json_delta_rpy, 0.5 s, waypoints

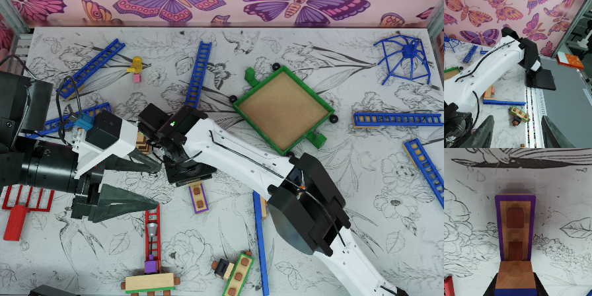R 295 69 36, 1 -1 -100, 26 -97 1, 31. L 165 98 377, -7 -92 -38, -98 -1 21, 54. Camera 3 2 866, 40 0 -92, 0 -100 0

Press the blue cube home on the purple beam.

{"right": {"position": {"x": 1.9, "y": 1.3, "z": -3.8}, "rotation": {"roll": 0.7, "pitch": 0.4, "yaw": -0.5}, "grip": 0.00}, "left": {"position": {"x": 0.0, "y": -0.3, "z": 0.1}, "grip": 0.60}}
